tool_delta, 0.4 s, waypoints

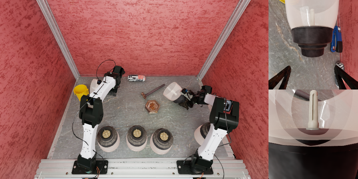R 391 844 575, -54 69 48, 53 -17 83, 94. L -162 761 623, -29 86 43, 15 -40 90, 94. Camera 882, 1 78 62, 100 -1 0

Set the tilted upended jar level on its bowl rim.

R500502502499499502493 L500501500500500501501
